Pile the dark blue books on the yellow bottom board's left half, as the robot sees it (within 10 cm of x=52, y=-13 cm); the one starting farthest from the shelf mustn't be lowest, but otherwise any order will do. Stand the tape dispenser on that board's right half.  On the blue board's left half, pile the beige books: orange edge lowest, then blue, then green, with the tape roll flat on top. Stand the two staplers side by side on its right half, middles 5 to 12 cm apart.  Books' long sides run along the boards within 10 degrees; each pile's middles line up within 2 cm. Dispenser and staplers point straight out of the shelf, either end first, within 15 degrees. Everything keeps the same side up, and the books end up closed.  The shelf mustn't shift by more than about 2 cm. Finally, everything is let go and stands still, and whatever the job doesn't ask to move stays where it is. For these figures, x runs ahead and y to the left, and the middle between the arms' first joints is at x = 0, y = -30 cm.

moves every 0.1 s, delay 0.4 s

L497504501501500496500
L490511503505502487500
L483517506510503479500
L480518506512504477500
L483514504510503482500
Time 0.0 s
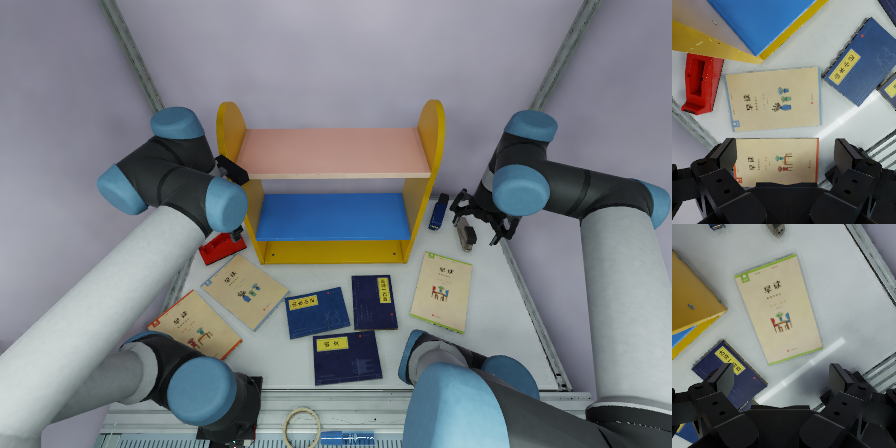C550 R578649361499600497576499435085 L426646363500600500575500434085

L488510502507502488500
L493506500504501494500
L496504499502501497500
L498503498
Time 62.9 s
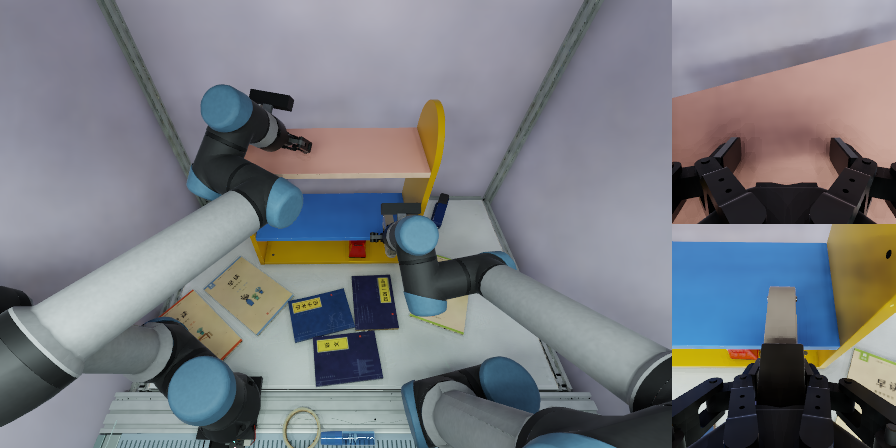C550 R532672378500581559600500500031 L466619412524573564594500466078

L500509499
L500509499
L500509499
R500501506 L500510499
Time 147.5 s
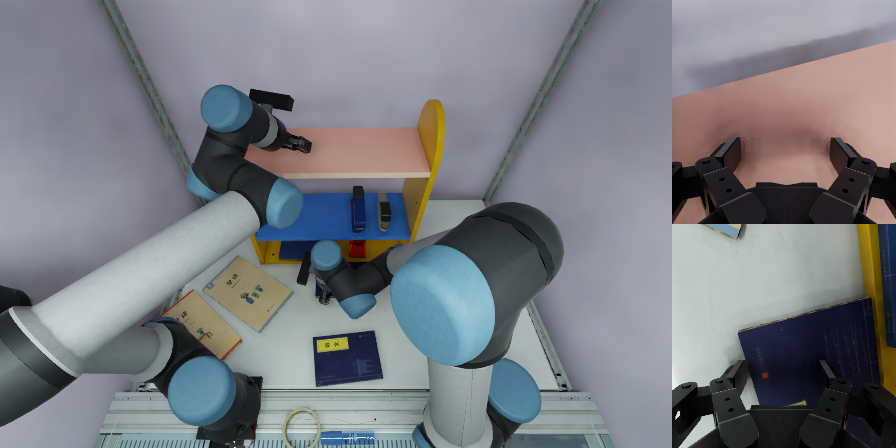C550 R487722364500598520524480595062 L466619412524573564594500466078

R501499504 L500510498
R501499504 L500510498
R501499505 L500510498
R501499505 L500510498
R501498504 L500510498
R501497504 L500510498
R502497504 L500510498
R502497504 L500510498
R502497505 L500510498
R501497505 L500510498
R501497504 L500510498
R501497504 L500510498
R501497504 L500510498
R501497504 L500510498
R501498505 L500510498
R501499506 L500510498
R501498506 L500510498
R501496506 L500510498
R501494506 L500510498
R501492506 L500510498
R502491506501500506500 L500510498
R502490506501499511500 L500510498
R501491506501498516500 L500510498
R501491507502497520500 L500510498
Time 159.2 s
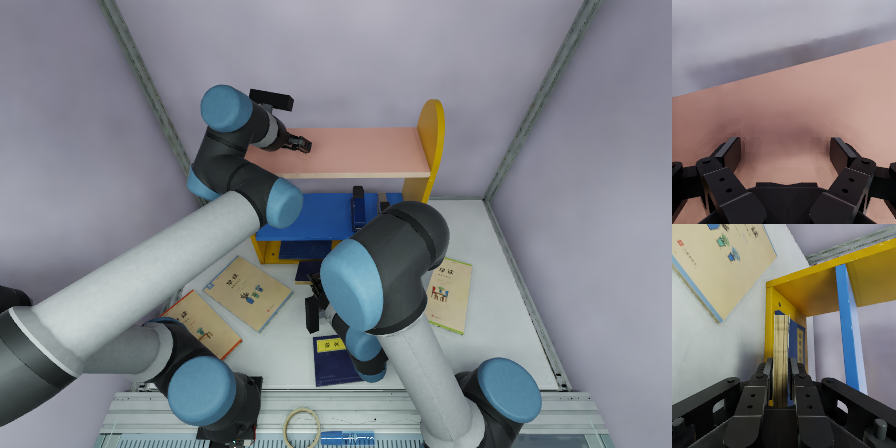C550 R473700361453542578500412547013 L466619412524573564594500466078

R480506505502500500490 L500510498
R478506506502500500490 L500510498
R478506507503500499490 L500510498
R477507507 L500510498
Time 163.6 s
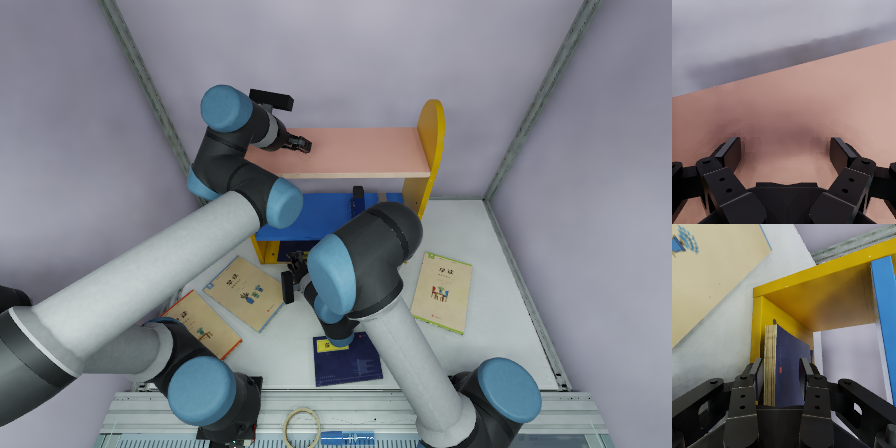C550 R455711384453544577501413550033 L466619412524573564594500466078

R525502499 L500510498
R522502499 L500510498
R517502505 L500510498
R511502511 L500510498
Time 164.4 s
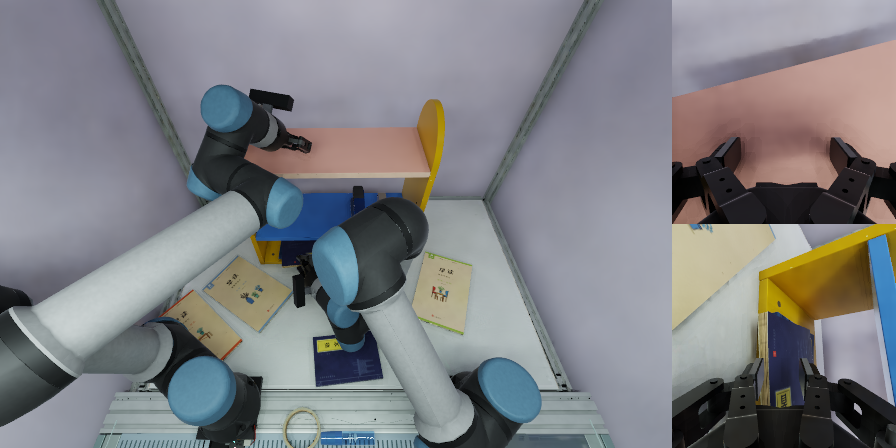C550 R464711383452543577501413549033 L466619412524573564594500466078

R501503524 L500510498
R501503518 L500510498
R501503512 L500510498
R501499500 L500510498
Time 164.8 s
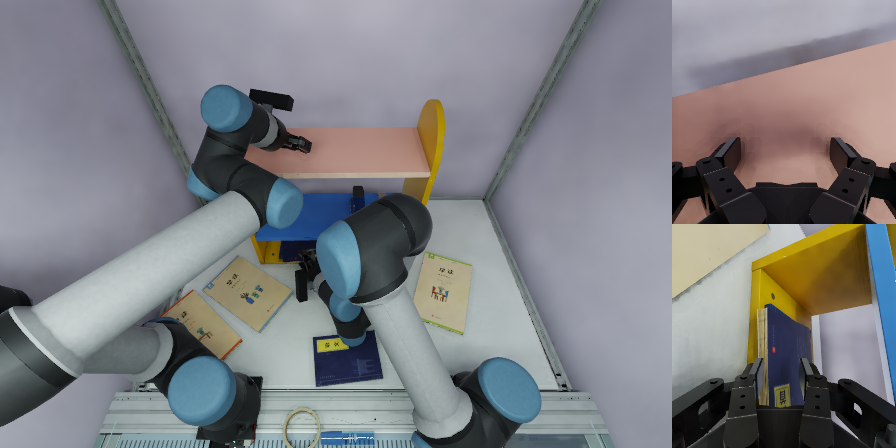C550 R464711388452543577501413549033 L466619412524573564594500466078

R501494489 L500510498
R501475475499500499529 L500510498
R501456462499500499529 L500510498
R501459466499500499529 L500510498
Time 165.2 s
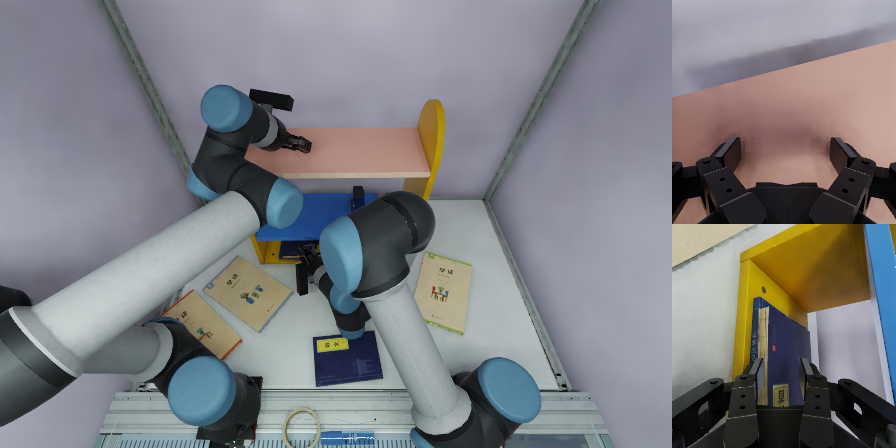C550 R464711392452543577501413549033 L466619412524573564594500466078

R501469474500500500529 L500510498
R501481483500500500521 L500510498
R501491490500500500507 L500510498
R501496494 L500510498
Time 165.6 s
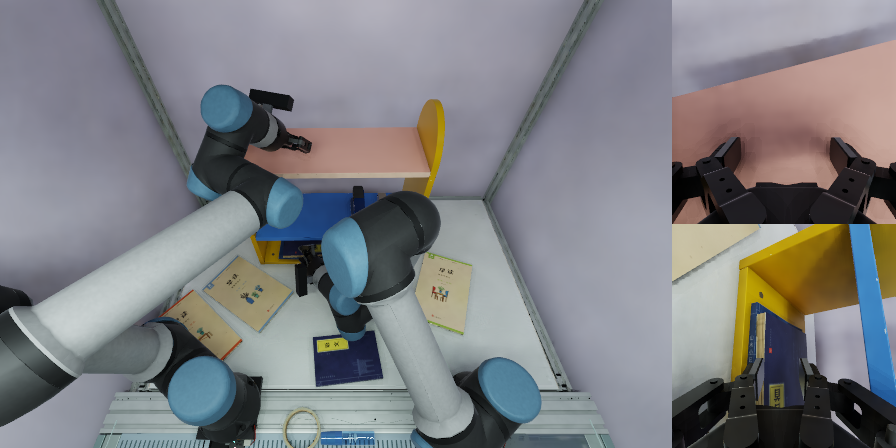C550 R464704386453544576500413550041 L466619412524573564594500466078

R501499495 L500510498
R501500496 L500510498
R500500498 L500510498
L500510498
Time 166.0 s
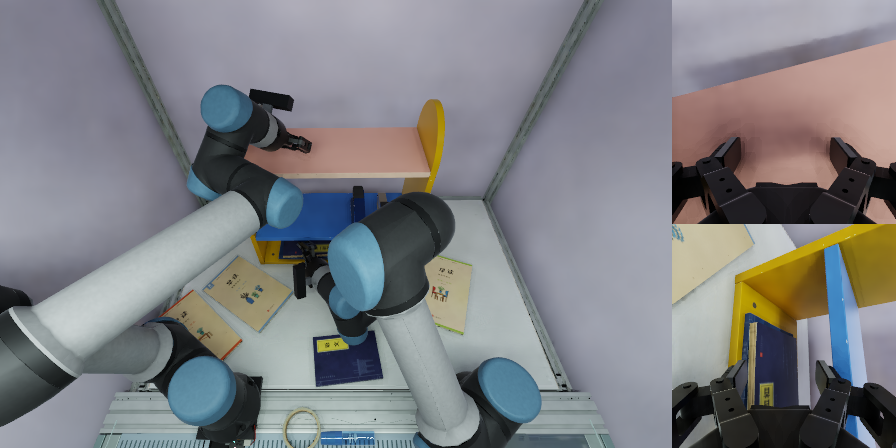C550 R464700383453544577500413550062 L466619412524573564594500466078

L500510498
L500510498
L500510498
R500501500 L500510498
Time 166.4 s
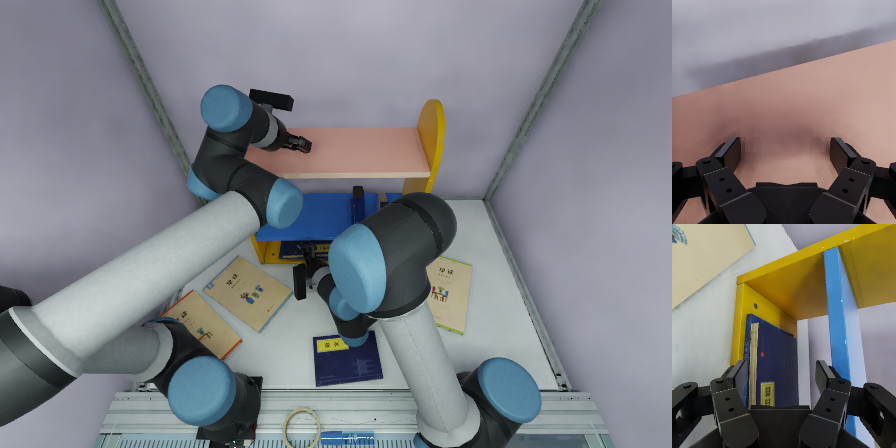C550 R465700382453544576500413550062 L466619412524573564594500466078

R499502499499499497500 L500510498
R499503498498497494500 L500510498
R498505495497495490500 L500510498
R498507492496492486500 L500510498
R498509488494490483500 L500510498
R500510483493488479500 L500510498
R501512478491485477500 L500510498
R504513472490483474500 L500510498
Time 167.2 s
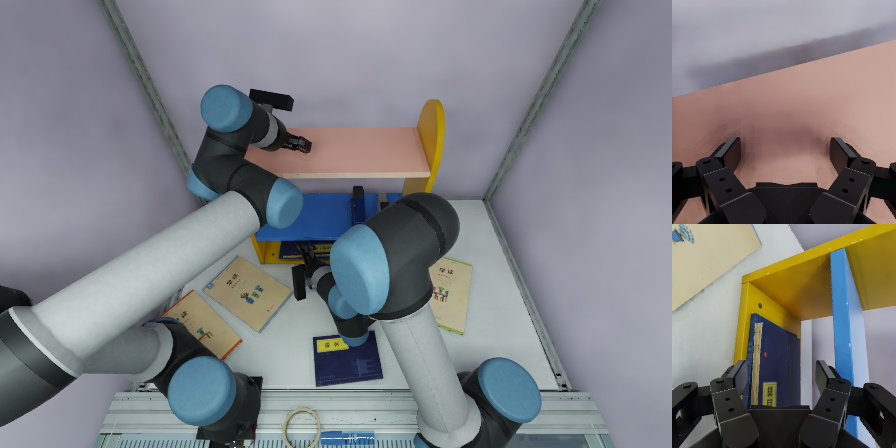C550 R464701381453548574494414551062 L466619412524573564594500466078

R507514466489480473500 L500510498
R511515460487478472500 L500510498
R515515454486476471500 L500510498
R519514447485474471500 L500510498
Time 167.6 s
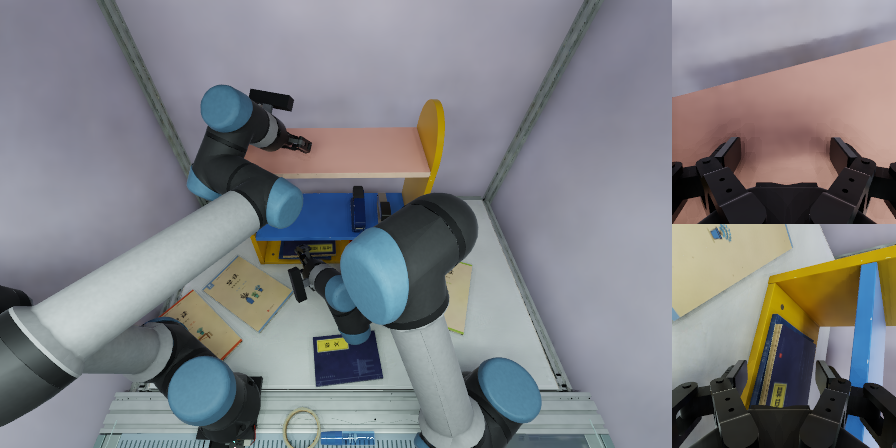C550 R464703378456560566474421555062 L466619412524573564594500466078

R523513442484473472500 L500510498
R527512436483472473500 L500510498
R531511432482471475500 L500510498
R534509429482471476500 L500510498
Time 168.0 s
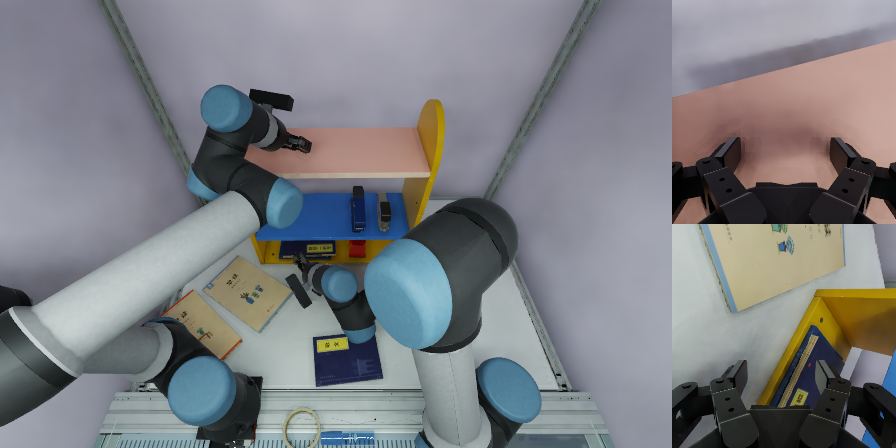C550 R467707368461577551447436555062 L466619412524573564594500466078

R537507427481471478500 L500510498
R539505426481471480500 L500510498
R540502427481472482500 L500510498
R540500429481474485500 L500510498
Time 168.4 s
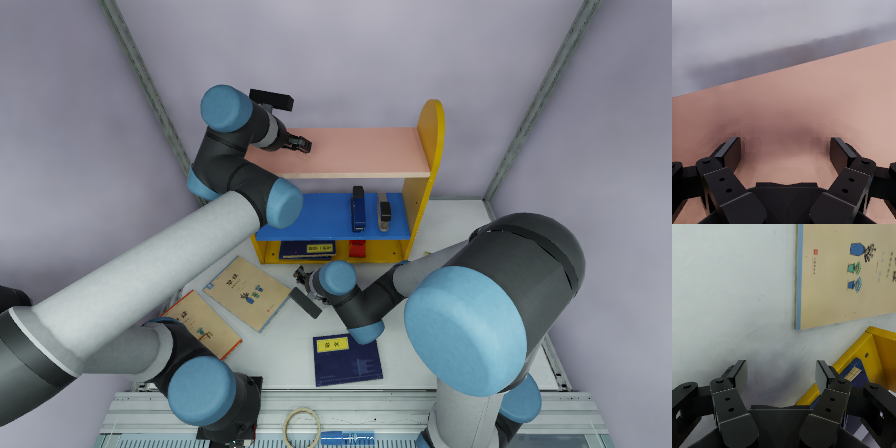C550 R473710353471590531423458548062 L466619412524573564594500466078

R539499432482476487500 L500510498
R536498437483479489500 L500510498
R533497444485481491500 L500510498
R529497452487484493500 L500510498
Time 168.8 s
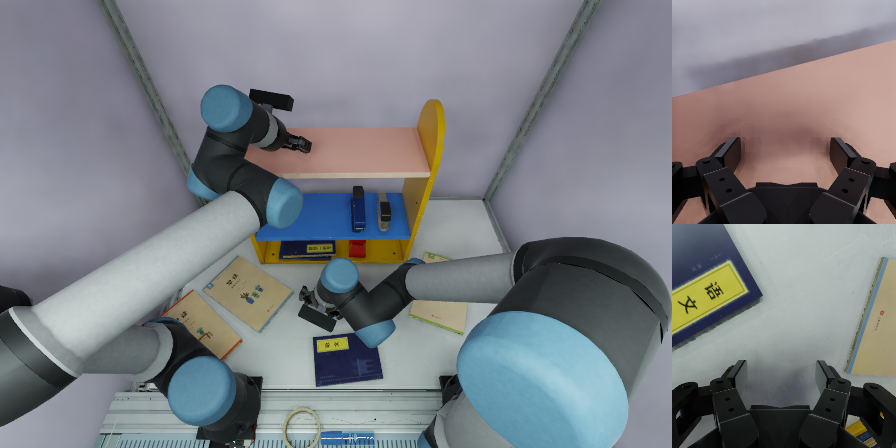C550 R482711336481598511408479532062 L466619412524573564594500466078

R523497461489487494500 L500510498
R517498471492491496500 L500510498
R511499481495494497500 L500510498
R507500489497497499500 L500510498
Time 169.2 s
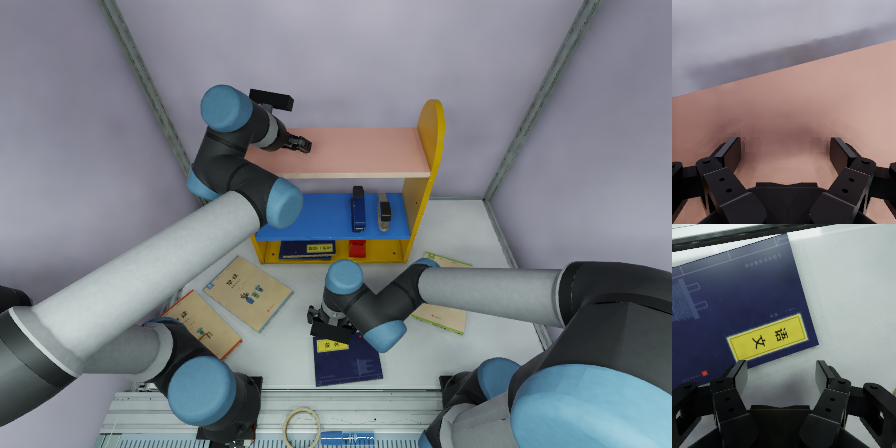C550 R490710322490599495402491518062 L466619412524573564594500466078

R504500494 L500510498
R502500496 L500510498
R501500498 L500510498
L500510498
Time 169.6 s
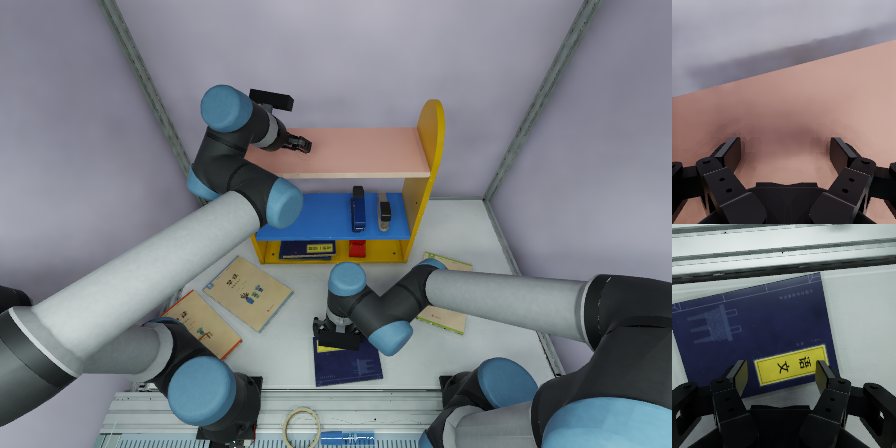C550 R494709316494599488401495511062 L466619412524573564594500466078

L500510498
L500510498
L500510498
L500510498
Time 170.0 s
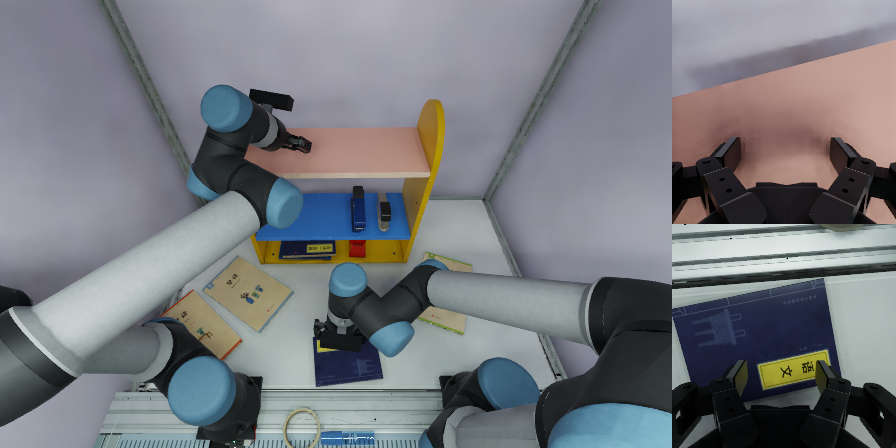C550 R495709315494599487401495511062 L466619412524573564594500466078

R506503486496495498500 L500510498
R520508454486486496500 L500510498
R534510423476478494500 L500510498
R538509415473476495500 L500510498
R531506431478481496500 L500510498
R521503454485488498500 L500510498
R512501475492493499500 L500510498
R506500488496497500500 L500510498
R502500494 L500510498
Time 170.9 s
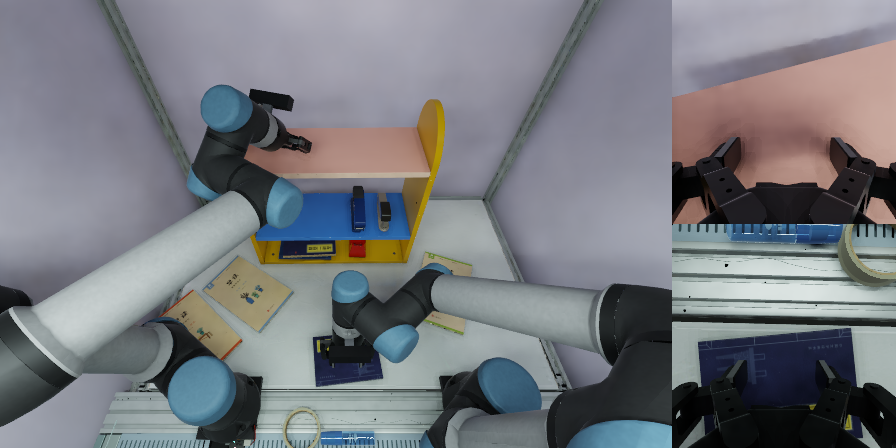C550 R502712298501595469400500494062 L466619412524573564594500466078

R501500497 L500510498
L500510498
L500510498
L500510498
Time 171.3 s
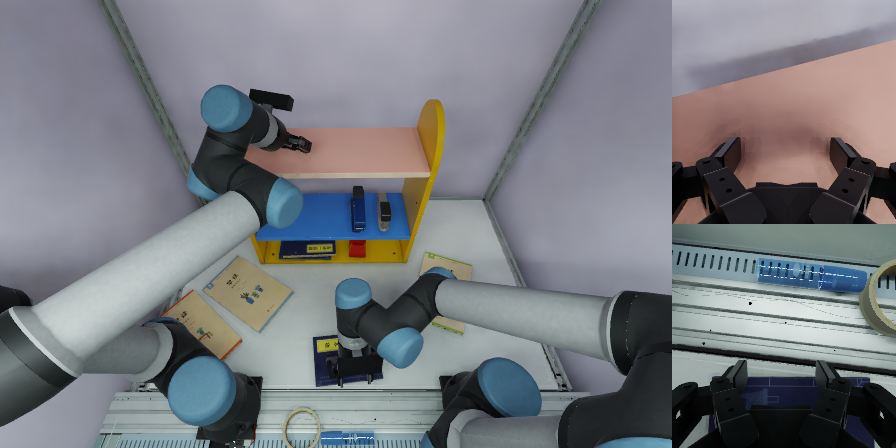C550 R505712292504593463401500489062 L466619412524573564594500466078

L500510498
L500510498
R499506501501500500488 L500510498
R499512502501500500488 L500510498
R499517502500500499488 L500510498
R500522501 L500510498
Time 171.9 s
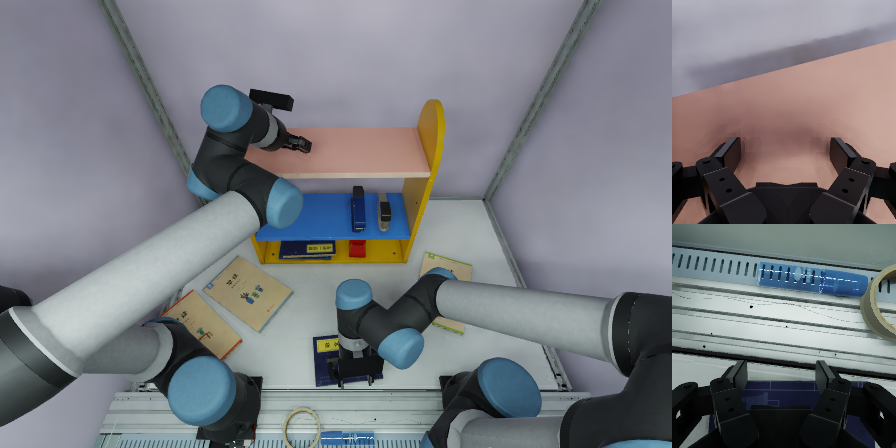C550 R505712292504593462401500489062 L466619412524573564594500466078

R500524501500500499495 L500510498
R501519500 L500510498
R501516500 L500510498
R501513500 L500510498
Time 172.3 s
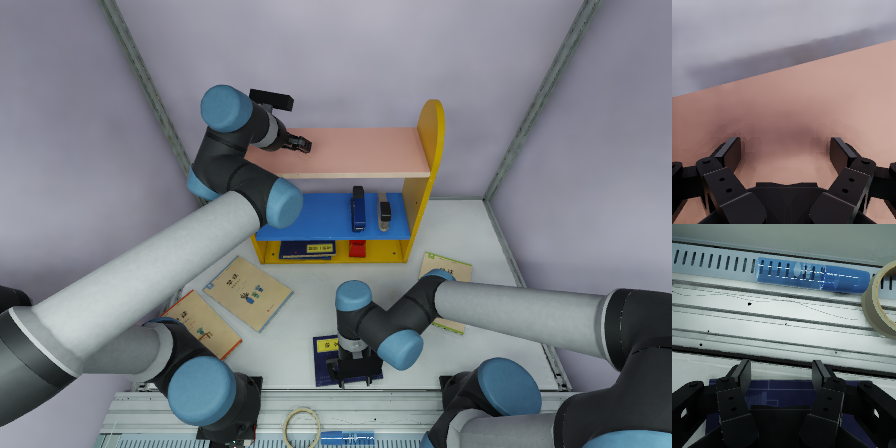C550 R505715292504593463401500489049 L466619412524573564594500466078

R501511500 L500510498
R500510500 L500510498
R500507502 L500510498
R500505503 L500510498
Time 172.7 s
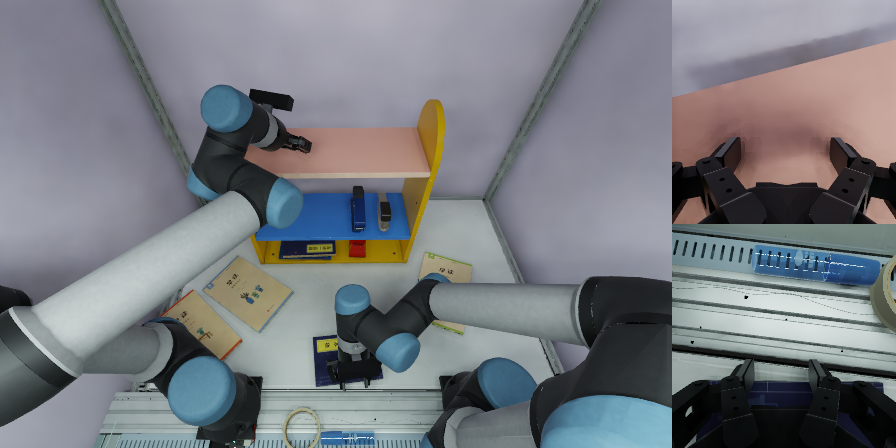C550 R505719292504593463401500489050 L466619412524573564594500466078

R499503509 L500510498
R499502514 L500510498
R498501514 L500510498
R497501518500499500500 L500510498
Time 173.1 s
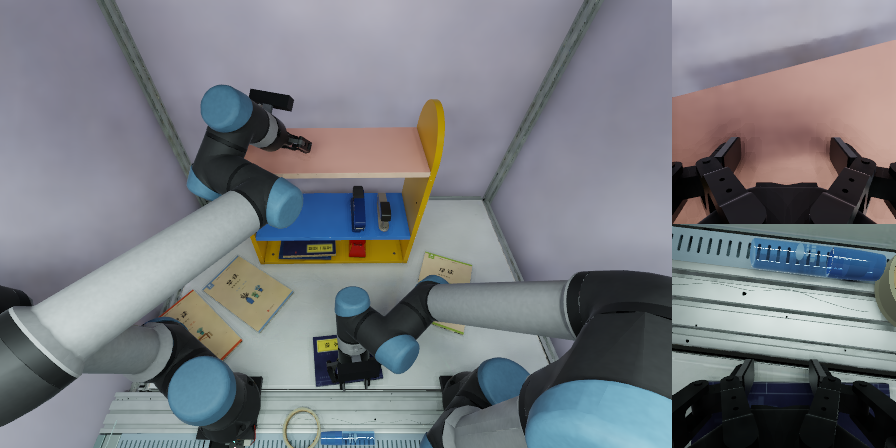C550 R505721292504593463401500489050 L466619412524573564594500466078

R496500520 L500510498
R497500517 L500510498
R496500519500498500500 L500510498
R496500521 L500510498
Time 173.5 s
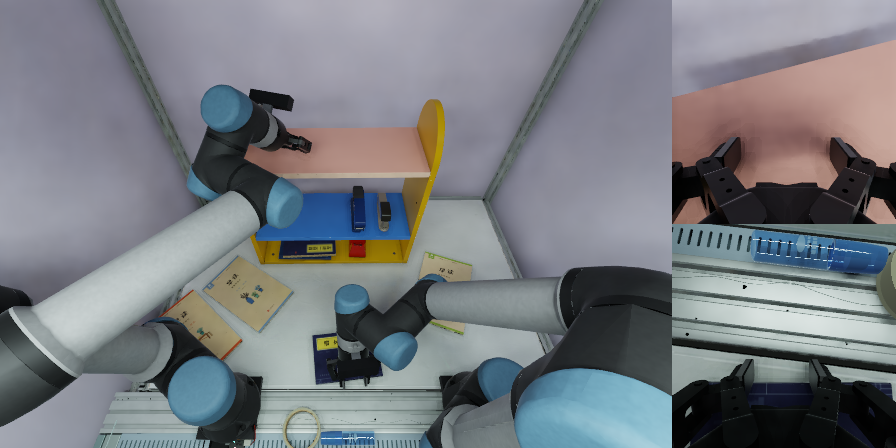C550 R504721294504593463401500489050 L466619412524573564594500466078

R496500518 L500510498
R496500520 L500510498
R495500521500498500500 L500510498
R496500517 L500510498
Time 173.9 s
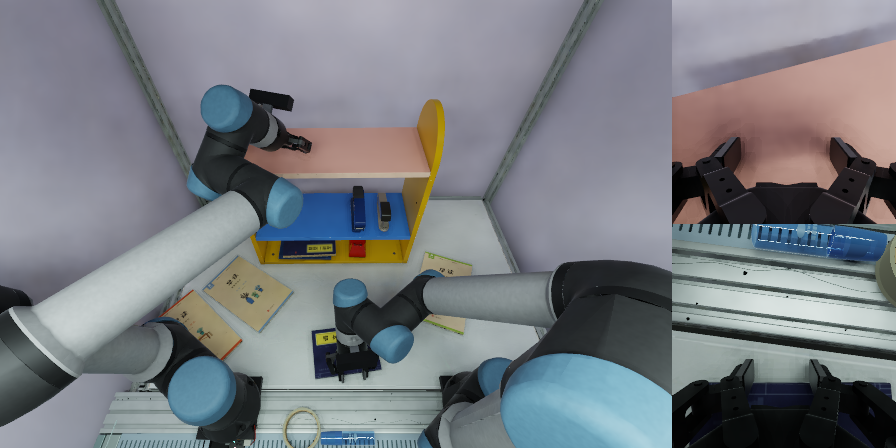C550 R504721298505593463401500487050 L466619412524573564594500466078

R495500519 L500510498
R494500520 L500510498
R495500517 L500510498
R494500519 L500510498
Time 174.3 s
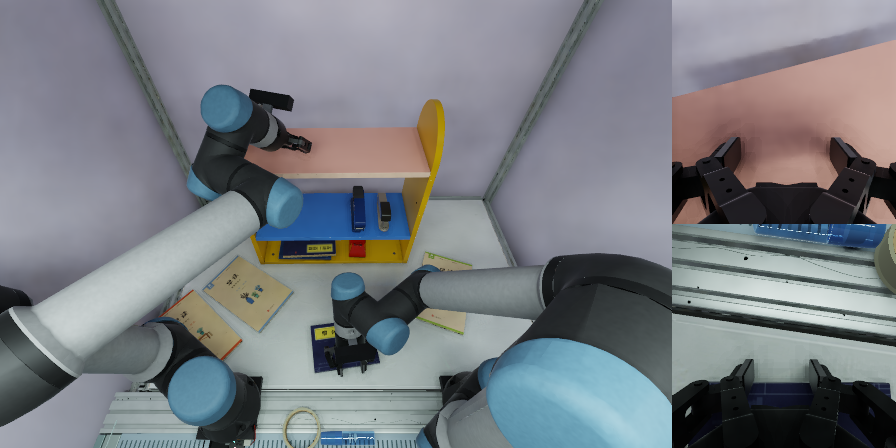C550 R503721302505593463401500486050 L466619412524573564594500466078

R493500520 L500510498
R494500517 L500510498
R494500519 L500510498
R493500520500501500500 L500510498
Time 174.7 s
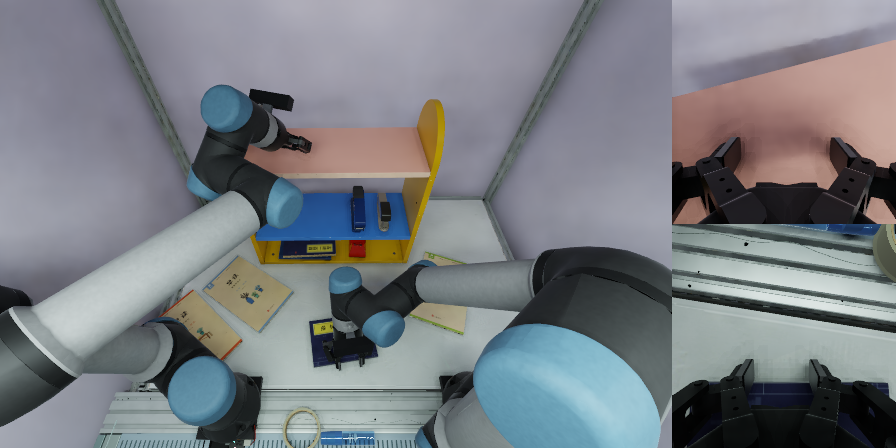C550 R502721306505593463401500485050 L466619412524573564594500466078

R494500517 L500510498
R493500519 L500510498
R492500520500502500500 L500510498
R493500517 L500510498
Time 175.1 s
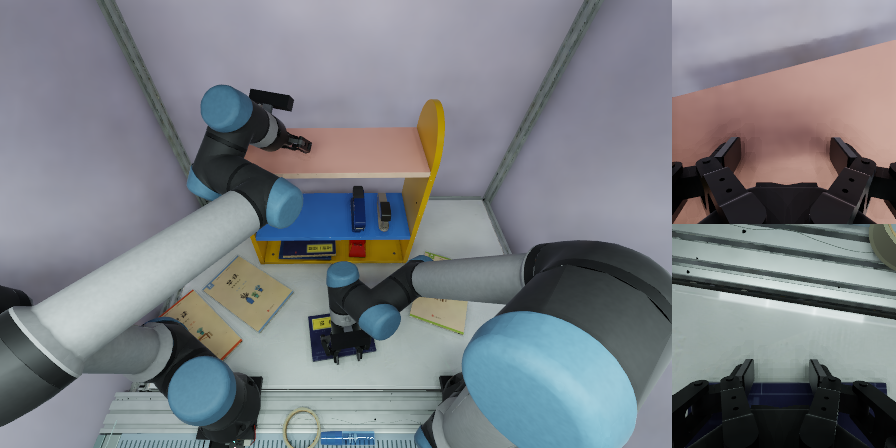C550 R500721310505593463401500485050 L466619412524573564594500466078

R492501518500503500500 L500510498
R491501519500503500500 L500510498
R493501516 L500510498
R492500518500503500500 L500510498
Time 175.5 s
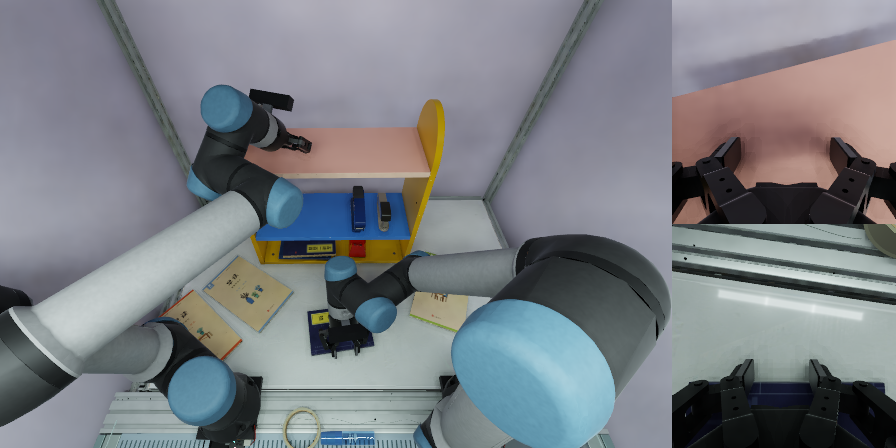C550 R499721314505593463401500486050 L466619412524573564594500466078

R491500519500503500500 L500510498
R492500516 L500510498
R491500518500503500500 L500510498
R491500520500504500500 L500510498
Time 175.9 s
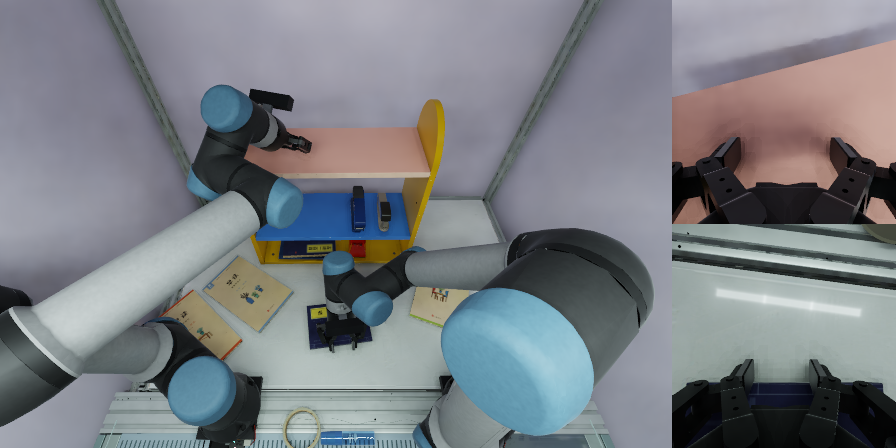C550 R497721317504593463401500488050 L466619412524573564594500466078

R492500517500503500500 L500510498
R492500518500504500500 L500510498
R491500519500504500500 L500510498
R493500516500503500500 L500510498
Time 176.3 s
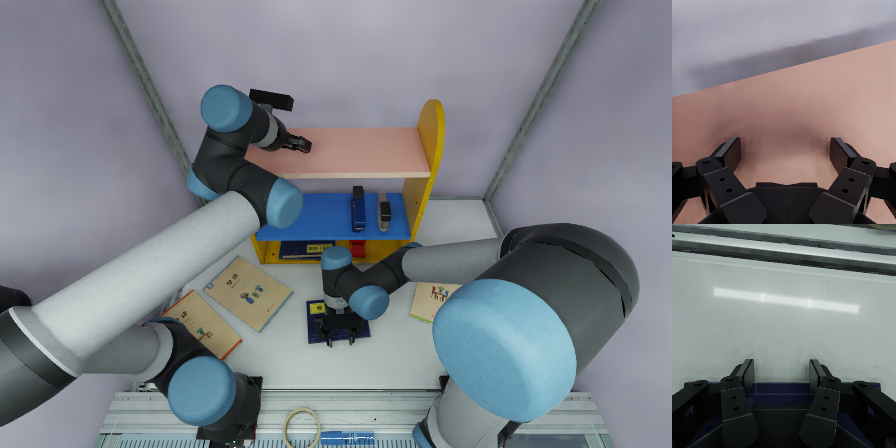C550 R495721321503593463400500490050 L466619412524573564594500466078

R492501518500504500500 L500510498
R492501520500504500500 L500510498
R493501517500503500500 L500510498
R493500519500504500500 L500510498
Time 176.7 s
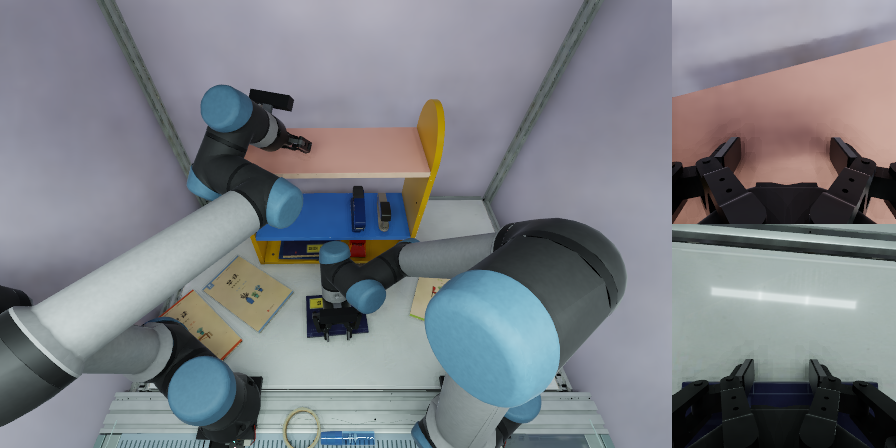C550 R493721325502593463400500493050 L466619412524573564594500466078

R492500520500504500500 L500510498
R494500517500503500500 L500510498
R493500518500504500500 L500510498
R493501520500504500500 L500510498
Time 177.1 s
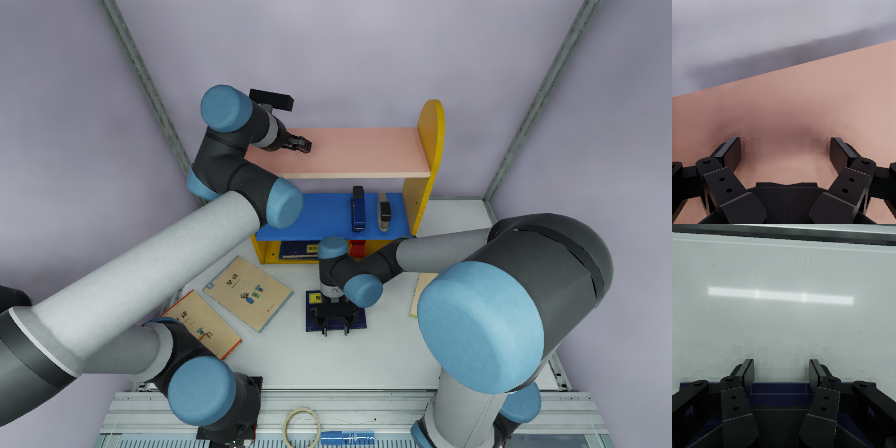C550 R492721329501593463400500496050 L466619412524573564594500466078

R494501517500503500500 L500510498
R494501519500503500500 L500510498
R494500520500503500500 L500510498
R495500517 L500510498
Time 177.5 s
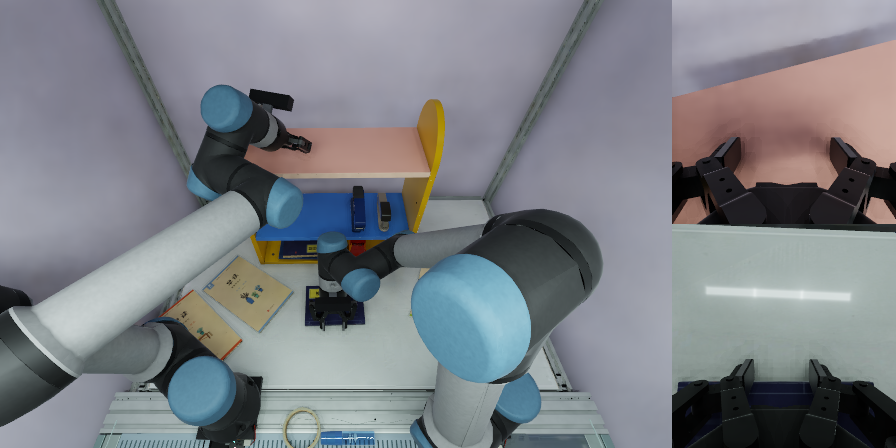C550 R490721332500593463400500499050 L466619412524573564594500466078

R494500519500503500500 L500510498
R494501520500503500500 L500510498
R495501517 L500510498
R495501519500503499500 L500510498
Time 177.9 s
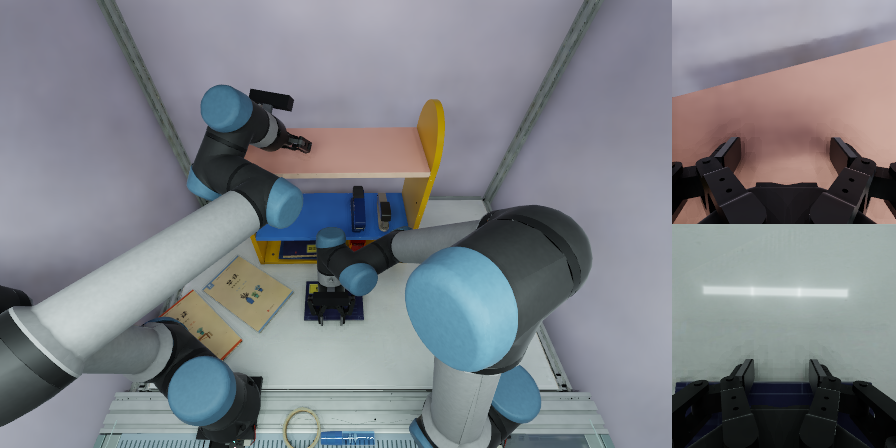C550 R489721336499593463400500501050 L466619412524573564594500466078

R495501521 L500510498
R496501518 L500510498
R497500520 L500510498
R497500521500502500500 L500510498
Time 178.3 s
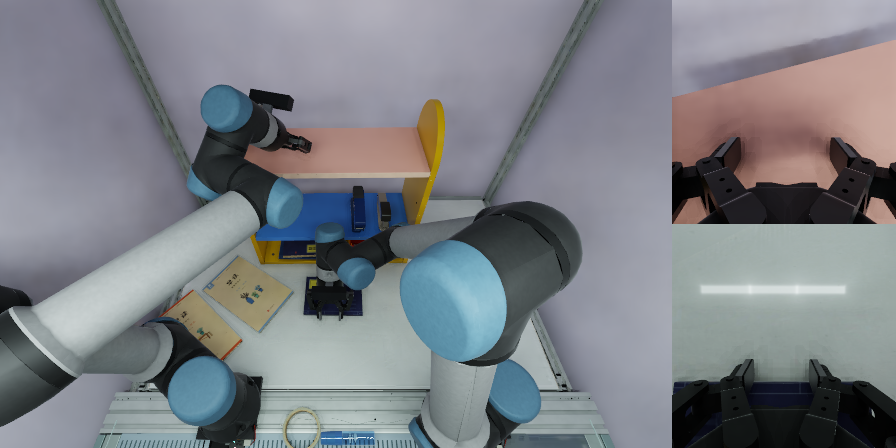C550 R488721340498593463400500503050 L466619412524573564594500466078

R498500518 L500510498
R498501519 L500510498
R498501521 L500510498
R498501518 L500510498
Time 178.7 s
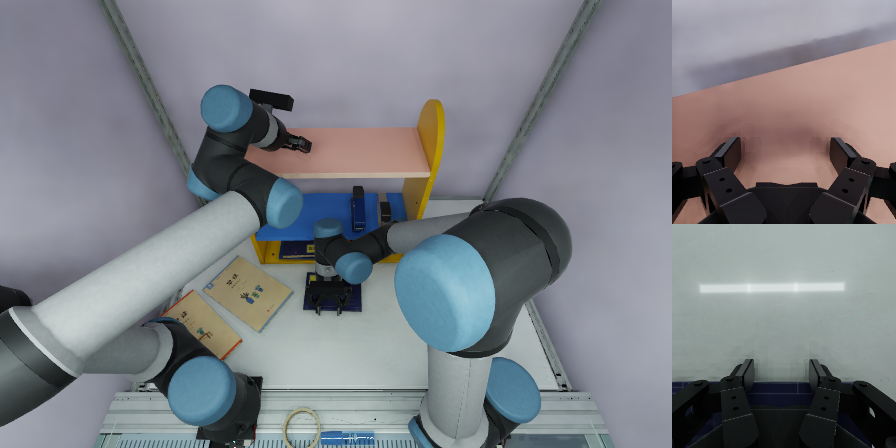C550 R487721344498593463400500504050 L466619412524573564594500466078

R499501520 L500510498
R499501520 L500510498
R499501518 L500510498
R500496512 L500510498
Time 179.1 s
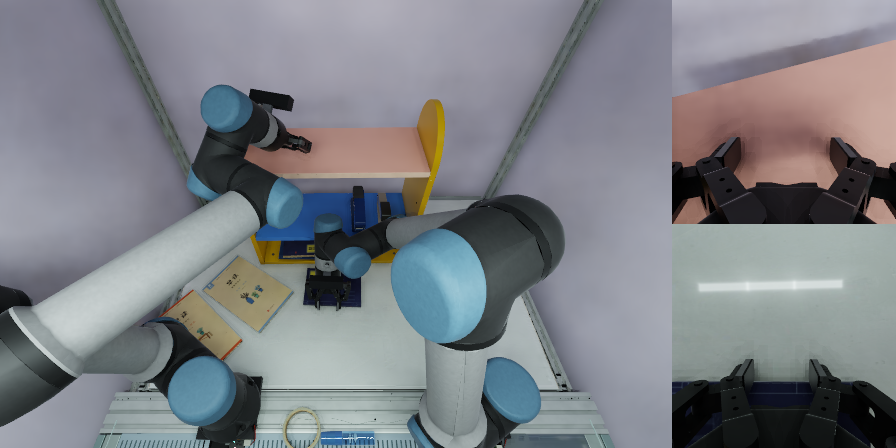C550 R486721348498593463400500506050 L466619412524573564594500466078

R500492506 L500510498
R500474500499500500512 L500510498
R500457496500500500512 L500510498
R499460497500500500512 L500510498
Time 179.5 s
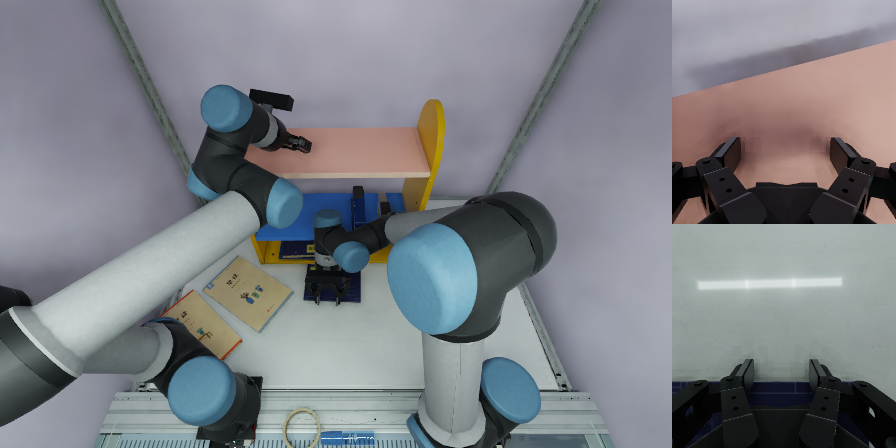C550 R486721352498593463400500506050 L466619412524573564594500466078

R499468498500500500512 L500510498
R499480500500500500506 L500510498
R499489501 L500510498
R499494502 L500510498
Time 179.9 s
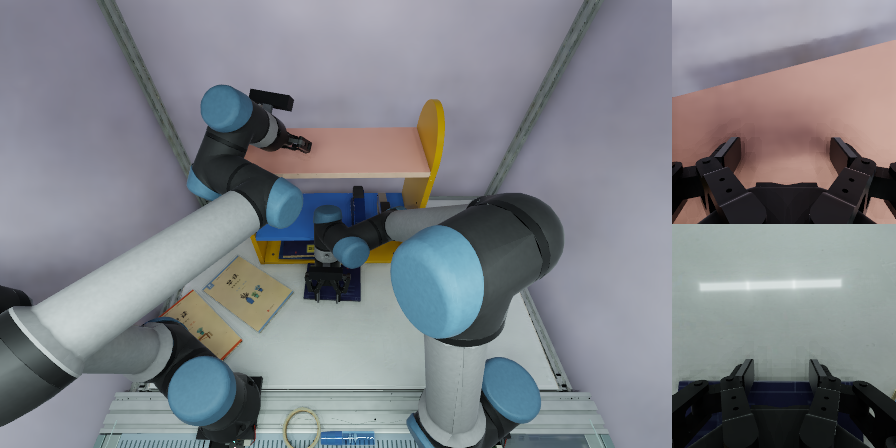C550 R486715351498593462400500506056 L466619412524573564594500466078

R499496502 L500510498
R499498502 L500510498
R499499501 L500510498
L500510498
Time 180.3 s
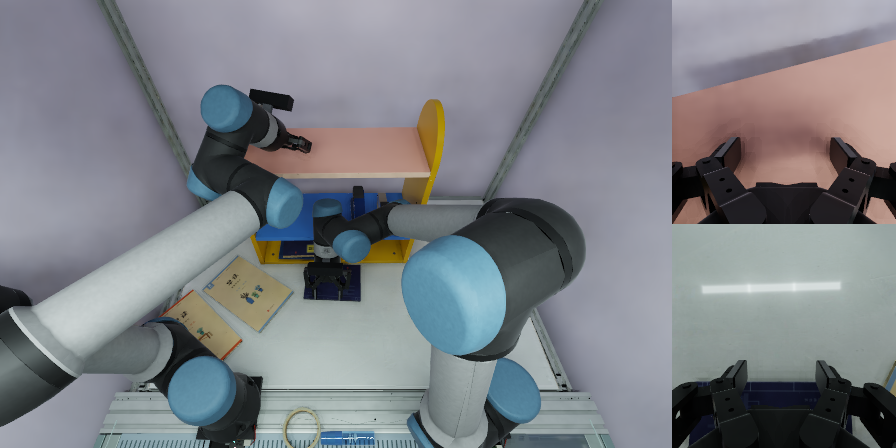C550 R486711351498593462400500506062 L466619412524573564594500466078

L500510498
L500510498
L500510498
L500510498
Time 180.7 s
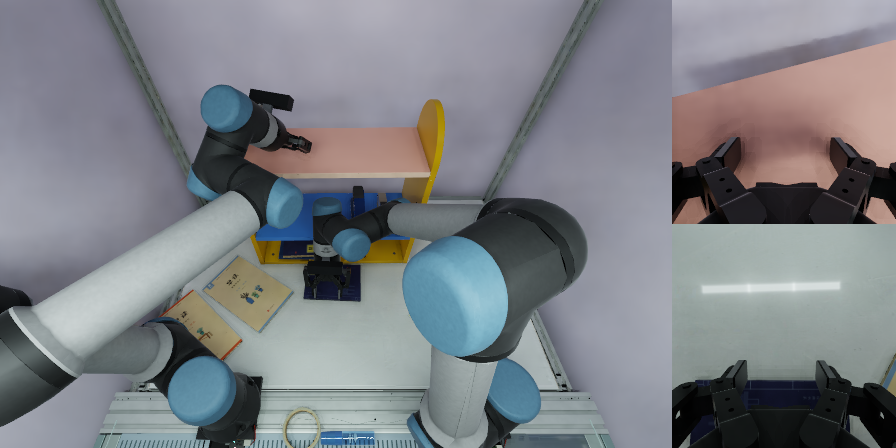C550 R486710351498593463400500506062 L466619412524573564594500466078

R500502501501502499500 L500510498
R501503501502506497500 L500510498
R502504502504510496500 L500510498
R503506502505514494500 L500510498
R504507502506518492500 L500510498
R504508503508522491500 L500510498
R505508504509526490500 L500510498
R506509504510530490500 L500510498
R506509505511533490500 L500510498
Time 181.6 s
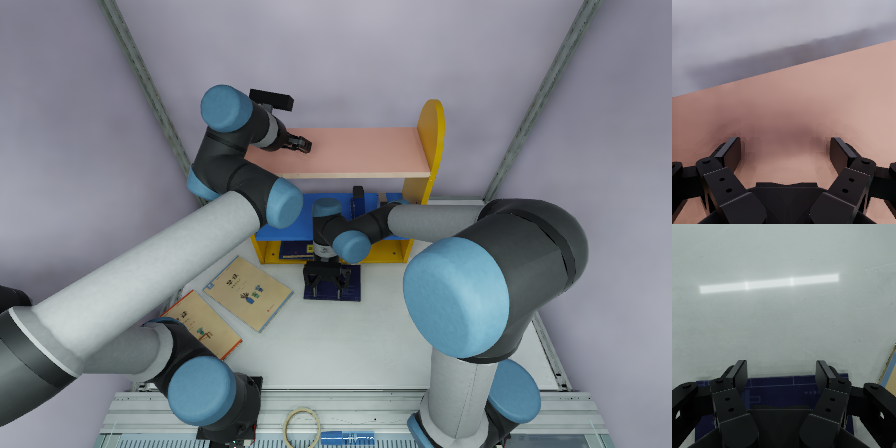C550 R486711352498594466401503515062 L466619412524573564594500466078

R506508505512536490500 L500510498
R507508506513538490500 L500510498
R507507506514540491500 L500510498
R507506506514542492500 L500510498
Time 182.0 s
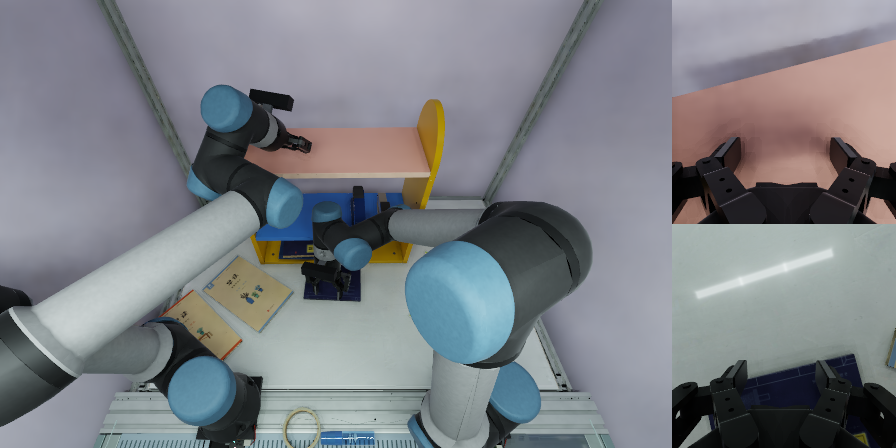C550 R487713354499596474407509537062 L466619412524573564594500466078

R507505506515544494500 L500510498
R507504506515544495500 L500510498
R507503506515545497500 L500510498
R508502506515544498500 L500510498
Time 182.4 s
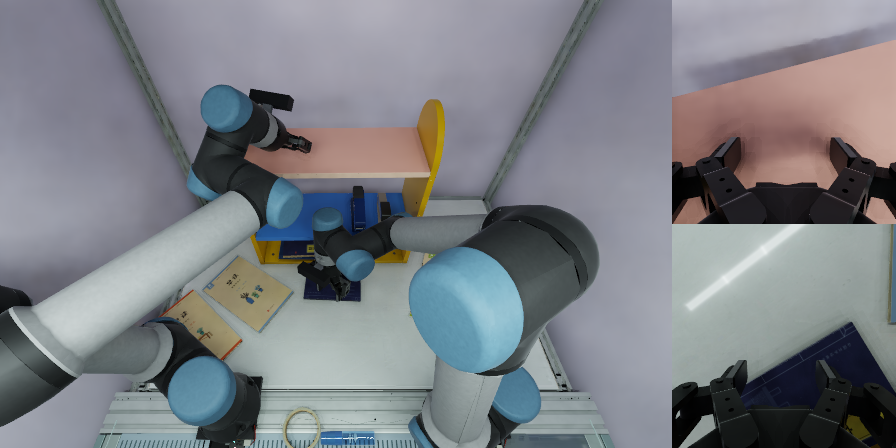C550 R488714355500599485425510565062 L466619412524573564594500466078

R508501506514543500500 L500510498
R508500505514542501500 L500510498
R507499504513540502500 L500510498
R507498504512538503500 L500510498
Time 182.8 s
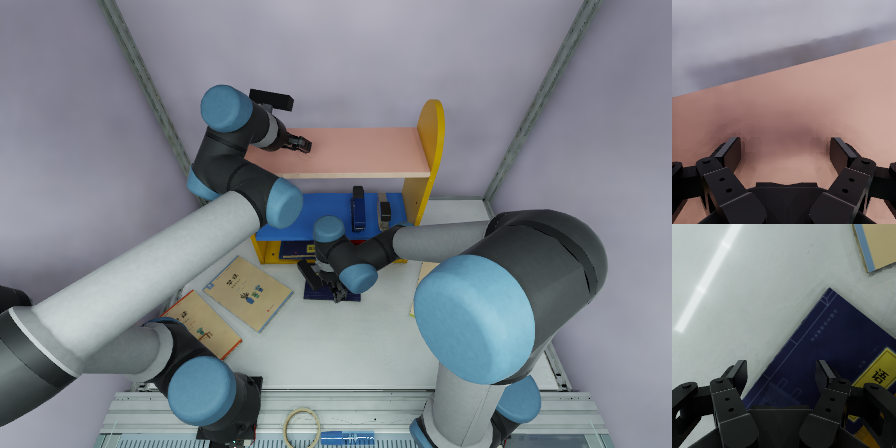C550 R489715357500600497454503589062 L466619412524573564594500466078

R507498503511535504500 L500510498
R506497502510532505500 L500510498
R506497502509528505500 L500510498
R505498501508524504500 L500510498
